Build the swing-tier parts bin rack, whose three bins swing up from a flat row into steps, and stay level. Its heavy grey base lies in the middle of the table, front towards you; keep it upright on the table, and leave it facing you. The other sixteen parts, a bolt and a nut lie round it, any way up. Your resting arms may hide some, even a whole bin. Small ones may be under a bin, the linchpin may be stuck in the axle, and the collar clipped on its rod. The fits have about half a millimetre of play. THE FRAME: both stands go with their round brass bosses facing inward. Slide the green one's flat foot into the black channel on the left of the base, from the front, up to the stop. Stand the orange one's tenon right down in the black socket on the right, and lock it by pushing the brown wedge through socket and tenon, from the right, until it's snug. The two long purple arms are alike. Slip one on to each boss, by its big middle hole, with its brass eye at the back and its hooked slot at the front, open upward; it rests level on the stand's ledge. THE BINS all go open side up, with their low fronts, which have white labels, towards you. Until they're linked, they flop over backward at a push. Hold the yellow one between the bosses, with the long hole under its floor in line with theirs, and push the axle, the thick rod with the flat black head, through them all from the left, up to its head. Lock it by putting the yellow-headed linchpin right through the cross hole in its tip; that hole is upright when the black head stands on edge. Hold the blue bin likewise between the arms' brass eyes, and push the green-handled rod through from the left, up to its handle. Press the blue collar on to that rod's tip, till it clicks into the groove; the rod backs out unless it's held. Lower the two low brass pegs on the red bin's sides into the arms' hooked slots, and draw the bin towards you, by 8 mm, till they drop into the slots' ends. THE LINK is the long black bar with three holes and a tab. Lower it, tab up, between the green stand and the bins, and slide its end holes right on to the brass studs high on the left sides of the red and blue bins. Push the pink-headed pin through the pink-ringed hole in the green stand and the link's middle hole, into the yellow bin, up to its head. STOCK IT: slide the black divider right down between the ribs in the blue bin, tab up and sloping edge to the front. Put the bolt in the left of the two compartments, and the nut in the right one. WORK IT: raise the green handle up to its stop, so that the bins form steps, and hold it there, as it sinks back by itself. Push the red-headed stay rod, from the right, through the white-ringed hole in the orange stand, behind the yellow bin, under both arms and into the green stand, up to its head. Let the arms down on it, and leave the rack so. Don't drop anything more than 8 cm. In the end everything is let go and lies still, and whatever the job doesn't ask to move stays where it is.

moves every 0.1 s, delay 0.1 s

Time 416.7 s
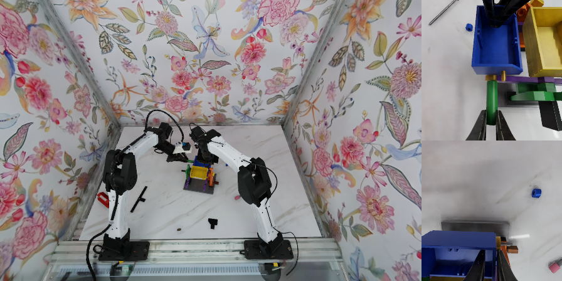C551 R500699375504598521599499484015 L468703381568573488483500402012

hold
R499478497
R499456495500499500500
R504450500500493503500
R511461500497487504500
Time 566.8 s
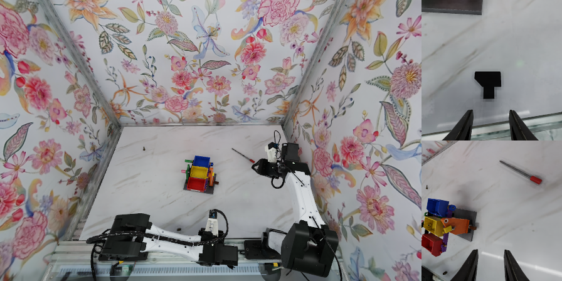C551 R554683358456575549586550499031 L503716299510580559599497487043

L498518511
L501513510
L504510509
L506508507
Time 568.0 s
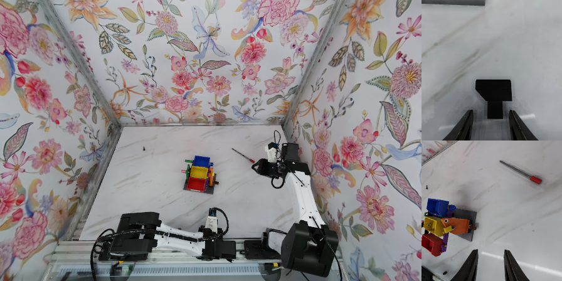C551 R554683358456575549586550499031 L502724304508580559599500487043

L503502502
L503502502
L502502503
L502502503
L502502503
L502502503
L502502503
L502502502
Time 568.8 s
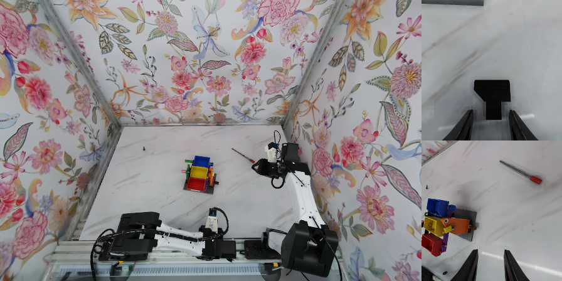C551 R554683358456575549586550499031 L502725304508580559599499487043

L501501501
L501501499
hold
hold
L500501499500500500460
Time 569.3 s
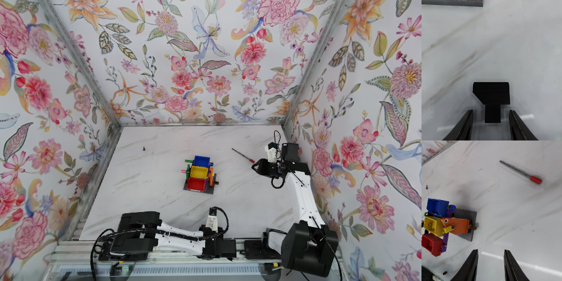C551 R554683358456575549586550499031 L503725304509580559599499487043

L500501499500500500460
L501500499499499500478
L500500499499499500484
L500500499500500500484
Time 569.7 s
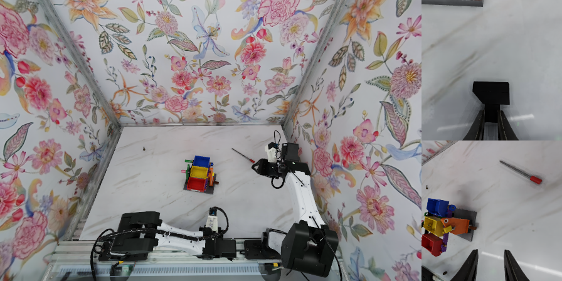C551 R554683358456575549586550499031 L503725304509580559599499487017

L501500499500500500484
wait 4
L502478503498498499490
L504455506496497499490
L508436512491492496490
L510423517486487493490
L502420519483484492490
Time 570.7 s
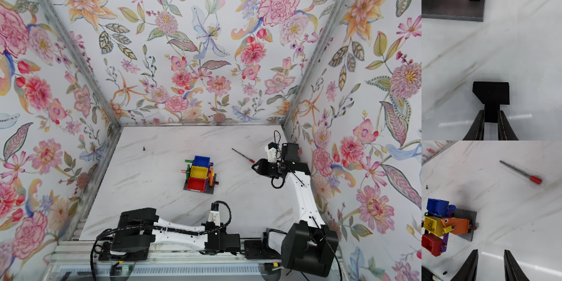C551 R554683358456575549586550499031 L506716308506582557600498492017

L492425517481483493490
L485446513479484494490
L485462510478484493490
L489476510478484490490
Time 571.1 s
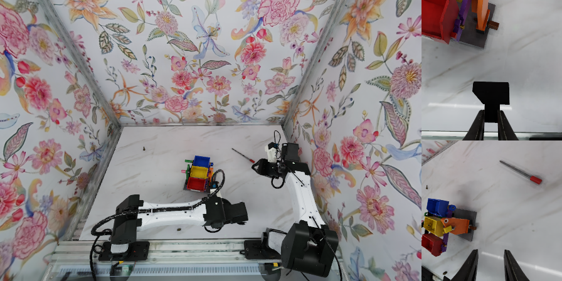C551 R554683358456575549586550499031 L508696317505589545599489510017

L494481511479484488490
L500482512480484485490
L504481513481484483490
L506480514481484482490
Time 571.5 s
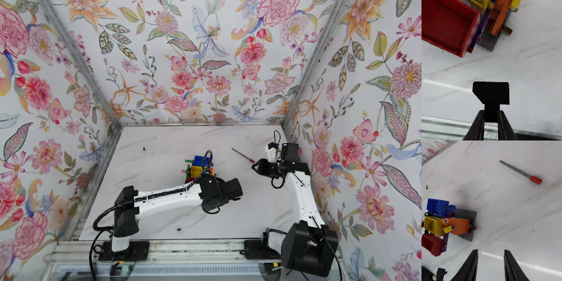C551 R554683358456575549586550499031 L505692324507595530594484530017

L507480515481484482490
L507479517481484482490
L507480518482484482490
L506480518481485482490
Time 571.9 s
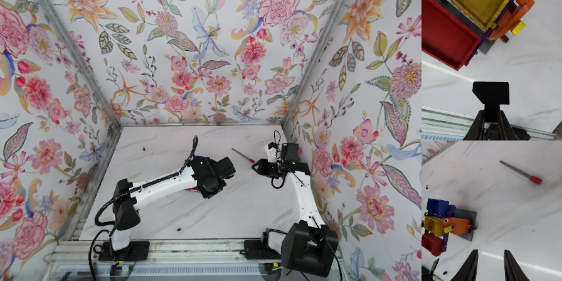C551 R554683358456575549586550499031 L505687332517597519585476547017

L505479519481485481490
L505475520482486480490
L504473522483486479490
L503470522483486478490
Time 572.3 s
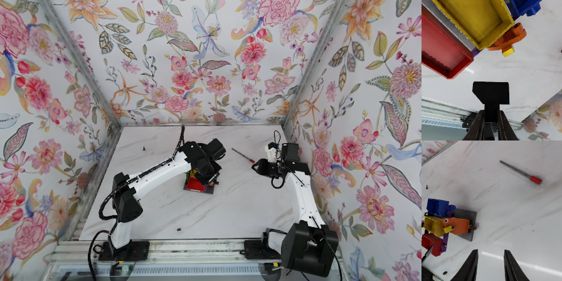C551 R554683358456575549586550499031 L504682343531595509569471566017

L502468523483487478490
L500465525484487477490
L498463525485488476490
L495462525485488476490
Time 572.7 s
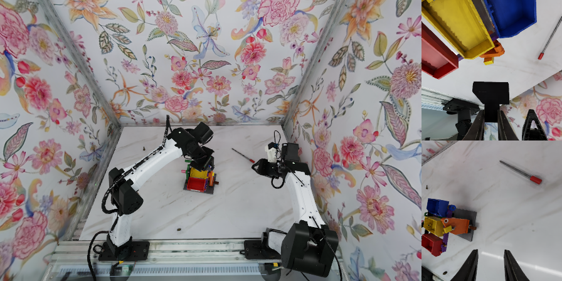C551 R554683358456575549586550499031 L501675355547588504552470580017

L493460526485488475490
L492472526483489477490
L490485525481490479490
L491501521479491482490
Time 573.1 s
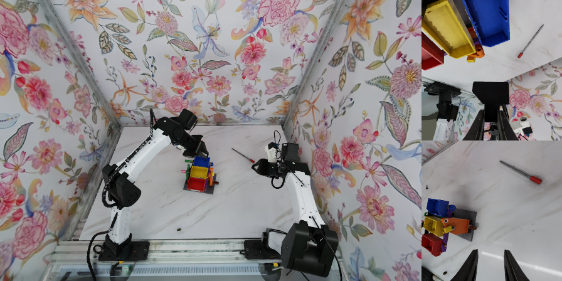C551 R554683358456575549586550499031 L496668365560580503535471589017

L493508517479493484490
L497505511483495486490
L500506505486497488490
L502505501489498489490
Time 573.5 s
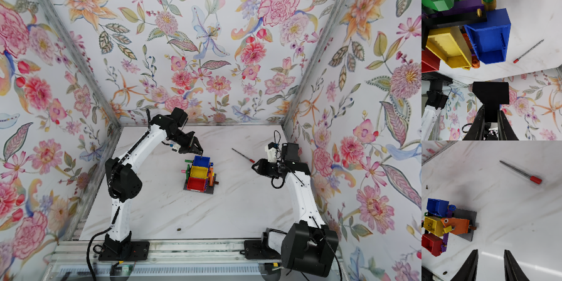C551 R554683358456575549586550499031 L489674374568573495521487597017

L503504500491498490490
L503502501493498491490
L503500503495498491490
L504499503495499491490
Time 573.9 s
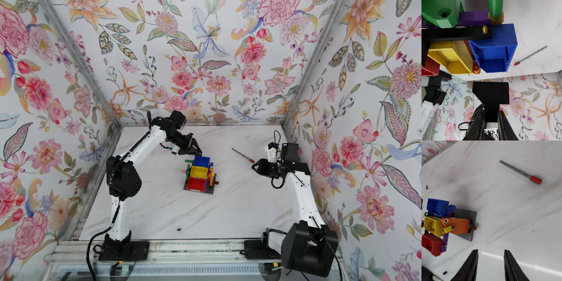C551 R554683358456575549586550499031 L488678375571570492518493598017

L504499502495499492490
L504498502495499492490
L503499501495499492490
L503498500496499493490
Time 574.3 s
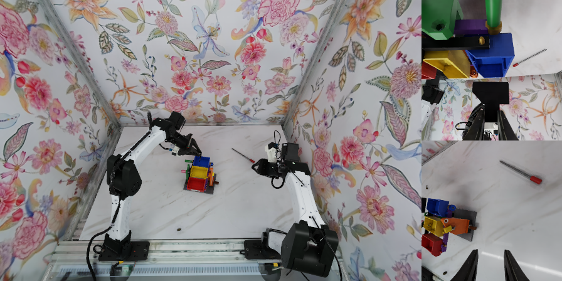C551 R554683358456575549586550499031 L487681377572568492516495599017

L504496499496500493490
L505493499497500493490
L505491498497500493490
L505490498498500494490
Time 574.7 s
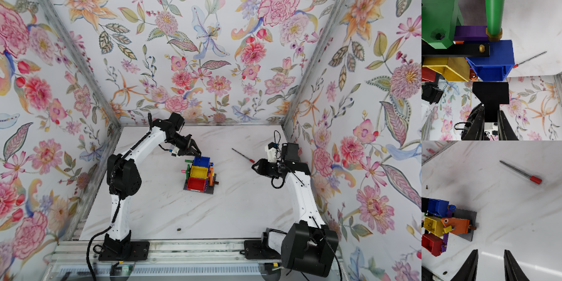C551 R554683358456575549586550499031 L487682377573568491515496599017

L505491498497500494490
L505491497498500494490
L505491497498500494490
L505491497498501494490
L505489497498501494490
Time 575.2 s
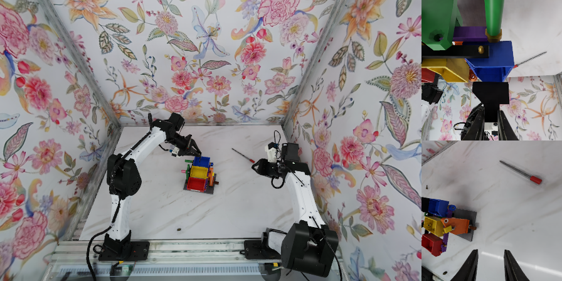C551 R554683358456575549586550499031 L487683377573568491515497599017

L505489498498501494490
L505489498498501494490
L505488498498501494490
L505487498498501494490
L505486498499501493490
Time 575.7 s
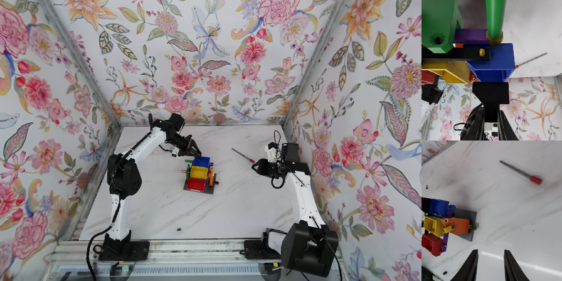C551 R554683358456575549586550499031 L487683377573568491515498599017

L505486498499501493490
L505487497499501493490
L505487497499501493490
L504487498499501494490
L504487498499501494490
L504487497499501494490
L504487498499500494490
L504487497499501494490
L504487497499501494490
L505487497499501494490
L504487497499501494490
L504487498499501494490
L504487498499501494490
L504487498499500494490
L504487498499500494490
L504487497499501494490
L505487497499501494490
L504487497499501494490
L504487497499501494490
L504487497499501494490
L504487497499501494490
L504487497499501494490
L504488498499500494490
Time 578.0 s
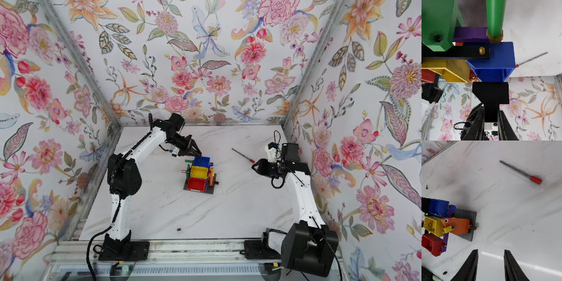C551 R554683358456575549586550499031 L487683377574567490515498599017

L503489499499500495490
L502491499500500497490
L502492500
L501493500
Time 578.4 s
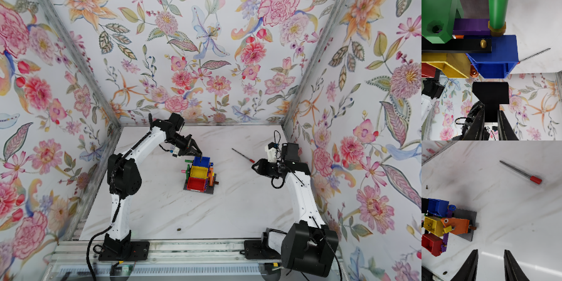C551 R554683358456575549586550499031 L487682377576564489516499599017

L501493500
L501493500
L501493500
L501493500
L501494500
L501494500
L501495500
L501495500
L500495500
L500495500
L502500498
L503503497
L503506496
